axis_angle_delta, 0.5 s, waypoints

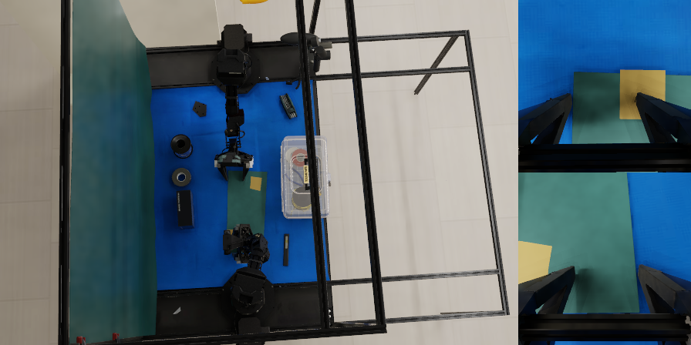R 27 -8 16, 1 76 -65, 99 -10 -10, 61. L 46 260 16, 52 -6 -85, -3 -100 5, 61. Camera -38 548 2556, -1 -22 -98, -100 6 0

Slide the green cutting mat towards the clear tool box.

right position: -1.1 -1.8 -0.1; rotation: -0.71 -0.03 0.70 1.2; gripper: 6.1
left position: -1.2 -1.7 0.0; rotation: -0.46 0.68 0.57 1.0; gripper: 6.1
